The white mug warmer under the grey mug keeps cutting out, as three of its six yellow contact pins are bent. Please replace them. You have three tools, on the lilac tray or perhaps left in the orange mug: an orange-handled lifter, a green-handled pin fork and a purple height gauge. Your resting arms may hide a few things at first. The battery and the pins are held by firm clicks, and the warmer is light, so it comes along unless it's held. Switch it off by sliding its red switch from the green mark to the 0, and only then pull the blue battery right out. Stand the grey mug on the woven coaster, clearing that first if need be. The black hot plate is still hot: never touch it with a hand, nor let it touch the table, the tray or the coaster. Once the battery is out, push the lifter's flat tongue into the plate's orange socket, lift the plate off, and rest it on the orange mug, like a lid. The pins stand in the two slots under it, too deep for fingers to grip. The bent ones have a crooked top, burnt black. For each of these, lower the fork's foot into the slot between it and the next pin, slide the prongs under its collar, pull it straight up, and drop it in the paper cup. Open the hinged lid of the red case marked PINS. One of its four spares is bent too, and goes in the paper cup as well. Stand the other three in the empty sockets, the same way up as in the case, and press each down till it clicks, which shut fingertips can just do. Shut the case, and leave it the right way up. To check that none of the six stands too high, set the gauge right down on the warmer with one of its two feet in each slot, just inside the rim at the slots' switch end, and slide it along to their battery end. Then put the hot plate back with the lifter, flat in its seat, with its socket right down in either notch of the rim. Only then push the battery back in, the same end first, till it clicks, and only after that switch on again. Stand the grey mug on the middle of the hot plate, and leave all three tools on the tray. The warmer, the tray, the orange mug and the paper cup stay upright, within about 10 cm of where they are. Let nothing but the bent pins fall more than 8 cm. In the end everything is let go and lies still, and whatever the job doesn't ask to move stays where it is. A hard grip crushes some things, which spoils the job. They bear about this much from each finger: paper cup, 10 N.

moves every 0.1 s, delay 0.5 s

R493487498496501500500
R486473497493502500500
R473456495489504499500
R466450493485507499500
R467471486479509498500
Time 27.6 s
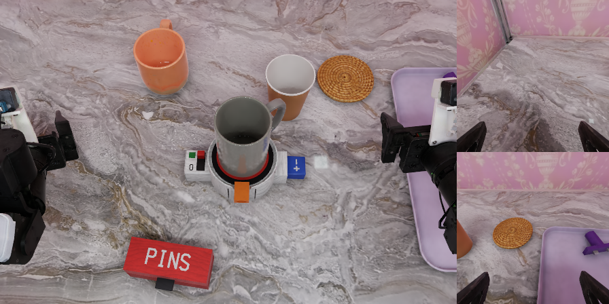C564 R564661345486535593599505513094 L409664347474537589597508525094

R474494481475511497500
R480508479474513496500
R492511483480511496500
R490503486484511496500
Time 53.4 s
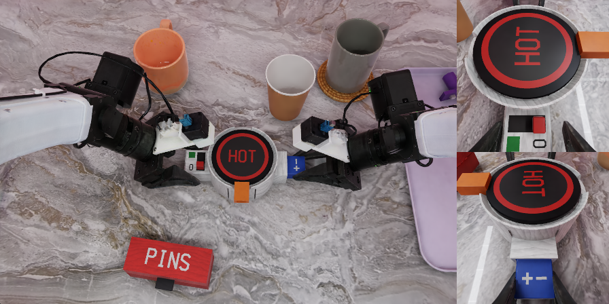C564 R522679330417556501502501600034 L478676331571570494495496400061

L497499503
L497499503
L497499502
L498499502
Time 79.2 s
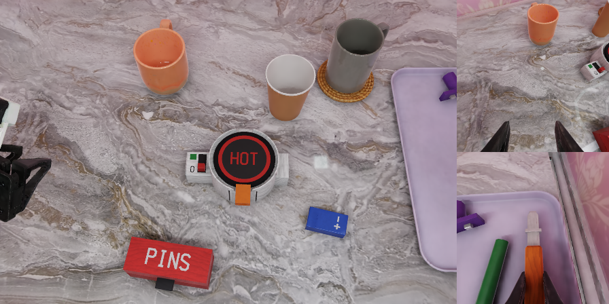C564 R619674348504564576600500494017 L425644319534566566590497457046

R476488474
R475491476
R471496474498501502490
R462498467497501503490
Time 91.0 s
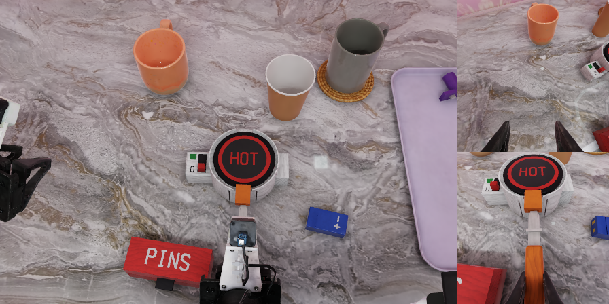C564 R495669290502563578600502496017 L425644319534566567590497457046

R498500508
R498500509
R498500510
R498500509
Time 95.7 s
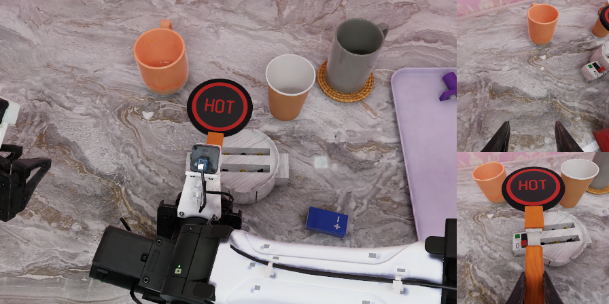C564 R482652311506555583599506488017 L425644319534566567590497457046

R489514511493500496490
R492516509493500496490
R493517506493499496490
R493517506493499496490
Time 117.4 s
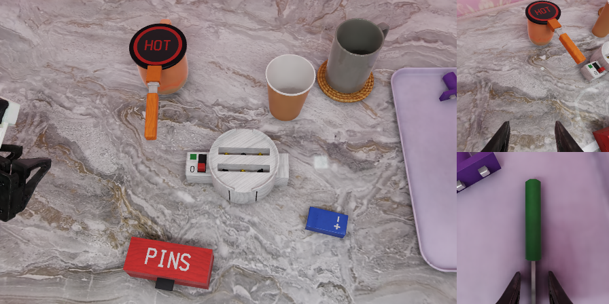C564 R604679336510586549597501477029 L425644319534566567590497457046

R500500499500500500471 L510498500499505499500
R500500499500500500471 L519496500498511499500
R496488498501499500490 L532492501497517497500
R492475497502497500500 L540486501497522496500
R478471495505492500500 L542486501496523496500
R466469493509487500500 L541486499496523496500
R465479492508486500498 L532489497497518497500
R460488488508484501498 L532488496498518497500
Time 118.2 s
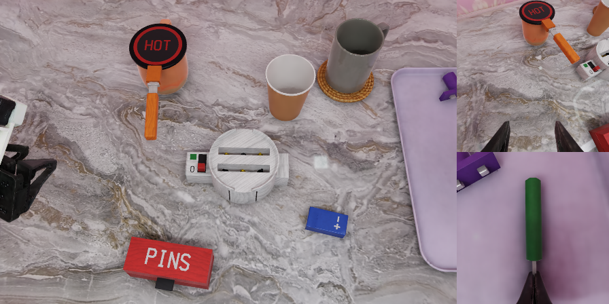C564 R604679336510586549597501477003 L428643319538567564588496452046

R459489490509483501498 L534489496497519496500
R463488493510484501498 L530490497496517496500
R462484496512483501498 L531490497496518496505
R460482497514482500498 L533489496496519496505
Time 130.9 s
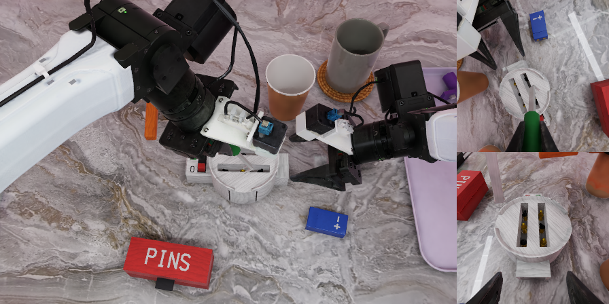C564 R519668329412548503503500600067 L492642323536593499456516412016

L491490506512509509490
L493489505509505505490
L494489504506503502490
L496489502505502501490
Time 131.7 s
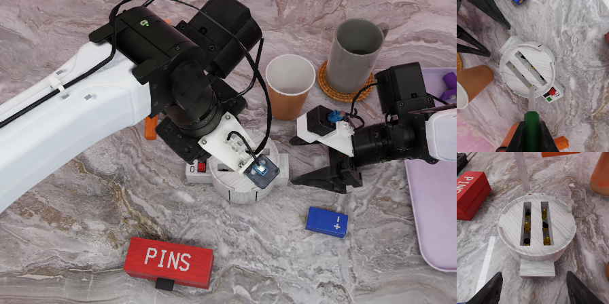C564 R520669328412548501502502600067 L488643327516597516431523431016

L499497499
hold
L500502499
L500502499
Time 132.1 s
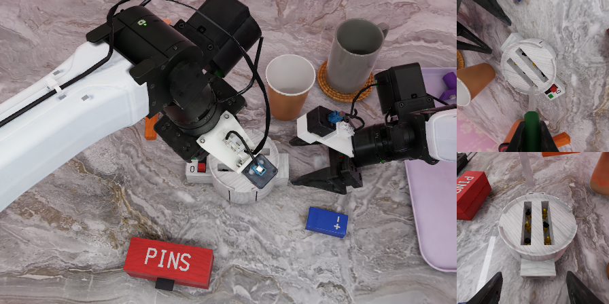C564 R520669328412548501502502600067 L487642327515597519430524433016

L500502499
hold
R498508502
R497515503
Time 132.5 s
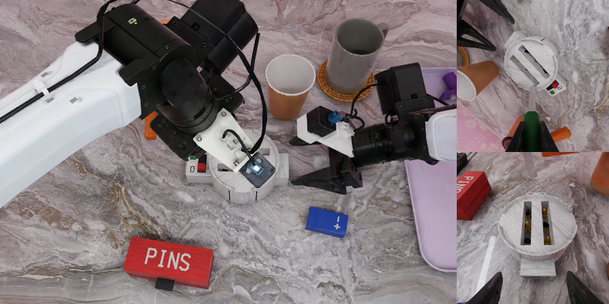C564 R520669328412548501502502600067 L487640327516597521430526433016

R497517503
R495518501500500499500
R494514502
R494513503
R494513503
R495511502
R494510501
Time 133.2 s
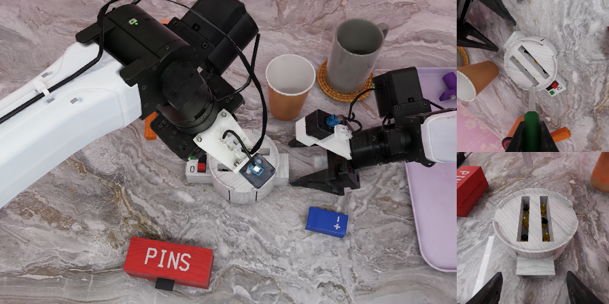C564 R520672328412548501502501600067 L487640327516597521430526433016

R492509501
R491510501
R494509501
R497508501
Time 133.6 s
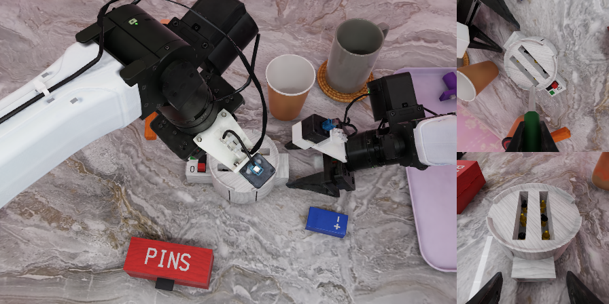C564 R518675329412547502502500600067 L487640327516597521430526433016

R499507501
R499507501
R499507500
R499507500
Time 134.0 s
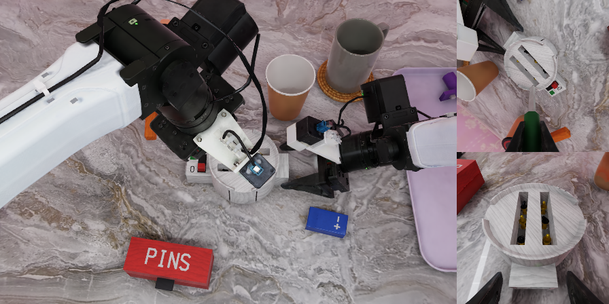C564 R516677329411546501501500600067 L487640327516597521430526433016

R499505500
R500503500
hold
hold
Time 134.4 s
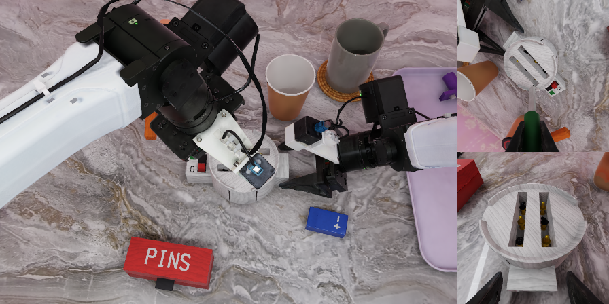C564 R516677329411546502502499600067 L487640327516597521430526433016

hold
hold
R500500500501500500460 L511505506496500503490
R500500500501500500460 L522509511493500505490
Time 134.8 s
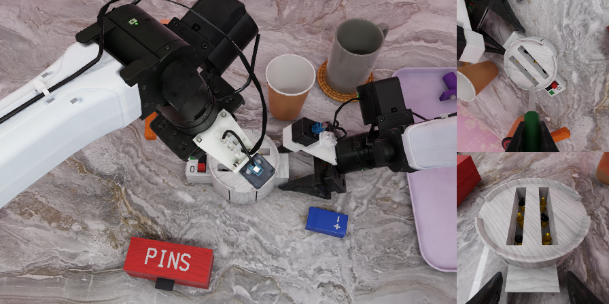C564 R516678329412548502503501600067 L487640327516597521430526433016

R500500500500500500460 L530512516492500505490
R500500500501500500460 L526510513493499505490
R500500500501500500460 L518506508493498504490
R500500500501500500460 L513502505494498503490
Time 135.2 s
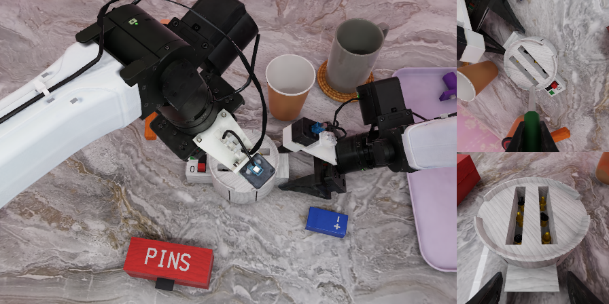C564 R516678329412548502503501600058 L487640327515597520430525433016

L510501504495498503490
L505500500496498502490
L503502498497498502490
L501504497497498501490
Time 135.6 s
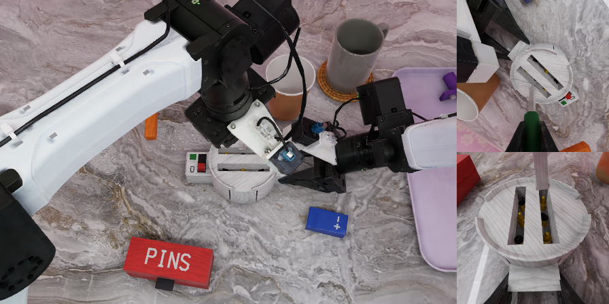C564 R516678329412548502503501600044 L496646332509599513427516433016

L502505500
L503506502
L504507502499498500490
L504508502
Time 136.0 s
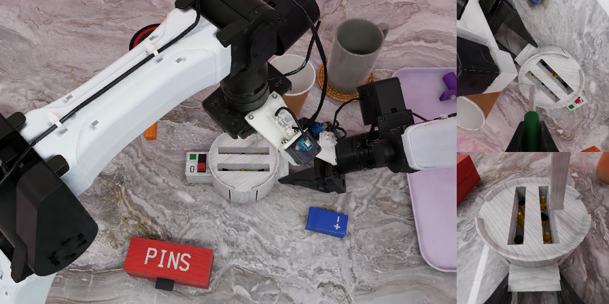C564 R516678329412548502503501600044 L500647335507599509427512433016

L503508501
L503504501
L503501502
L502501502
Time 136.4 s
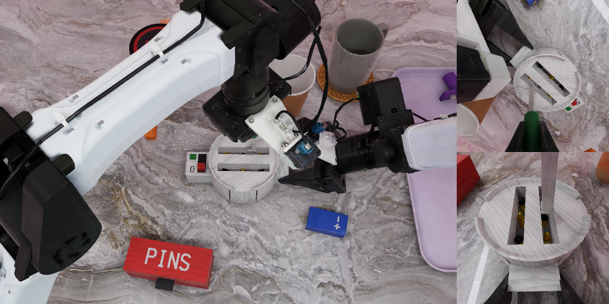C564 R516678329412548502503501600044 L500648334505600508427509432016

L502501501
L502501501
L502501501
L502501501
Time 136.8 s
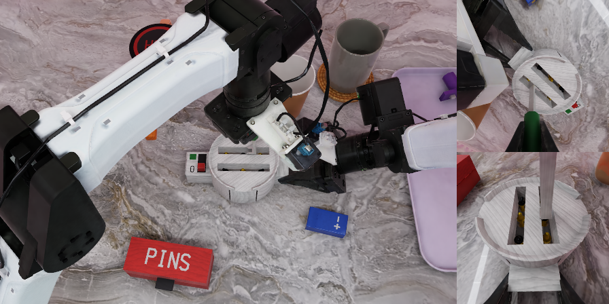C564 R516678329412548502503501600044 L500650334504600507427508432016

L502501501
hold
L501498501
L501497501
L501497501
L502498502501497500490
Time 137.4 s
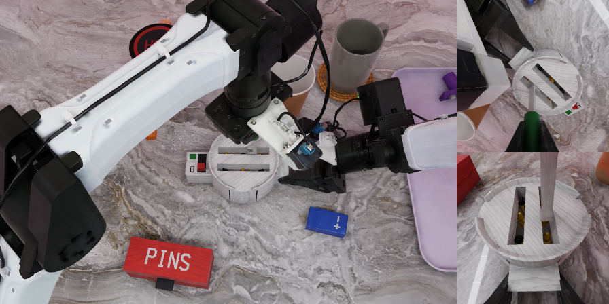C564 R516678329412548502503501600044 L500651334505600506428508431016

L503499502501494500490
L502500501500494501490
L500502500500496502490
L498502500500498502490
L496502500
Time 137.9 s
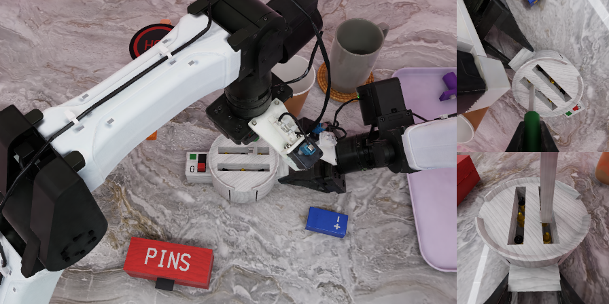C564 R516678329412548502503501600044 L500651334505600506428508431016

L496501500
L496501500
L496501500
L496501500
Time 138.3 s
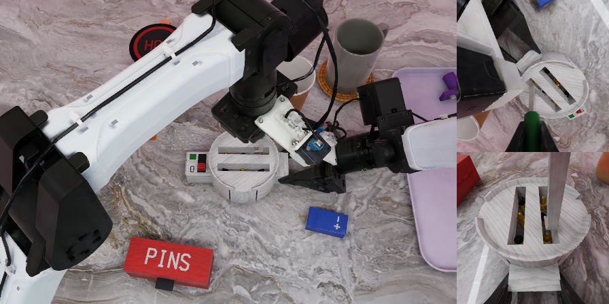C564 R516678329412548502503501600044 L502651335506600507431509428016

L497501500
L497501500
L498501499
hold
hold
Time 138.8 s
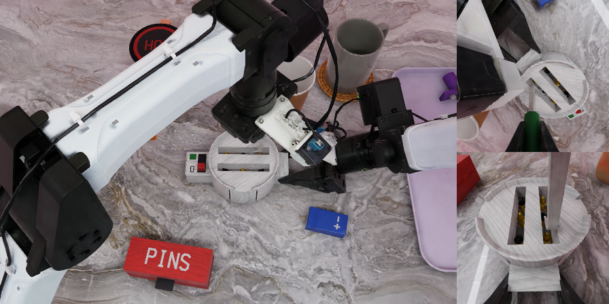C564 R516678329412548502503501600044 L502651335505600508432509427016

hold
L497501499
L495500498
L497499499
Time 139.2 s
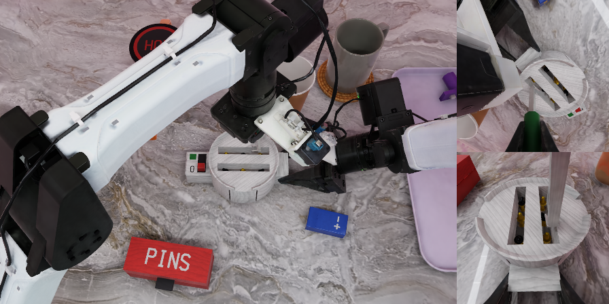C564 R516678329412548502503501600044 L501651335505600508432509427016

L499495499
L501492499
L501492499
L501492499
L501492499
L501492499
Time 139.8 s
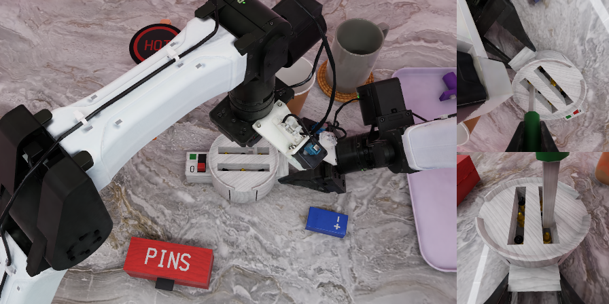C564 R516678329412548503503501600044 L500653334502600507432507427016

L501492499
L501492499
L501493499
L501495499
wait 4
L499504500
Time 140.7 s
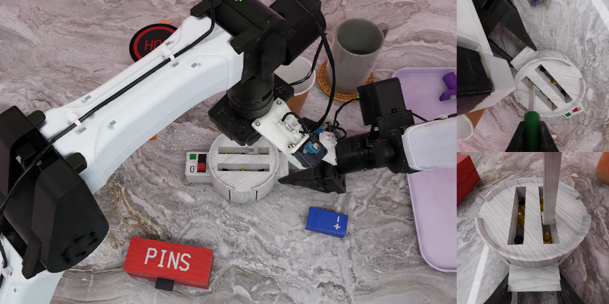C564 R516678329412548503503501600044 L501651334504600508432508427016

L499506501
L499509501
L500510502
L500511502
L500514502
L500517501
L500518502
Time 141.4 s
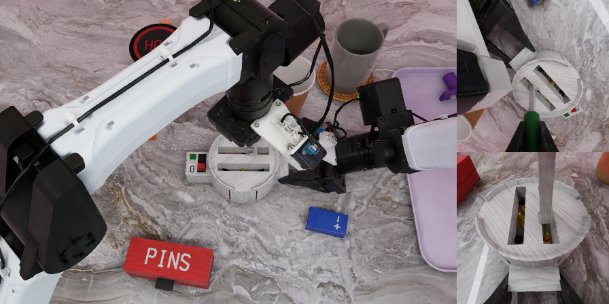C564 R516678329412548503503501600044 L500651334504600507432508428016

L500500500500500500490
hold
hold
hold
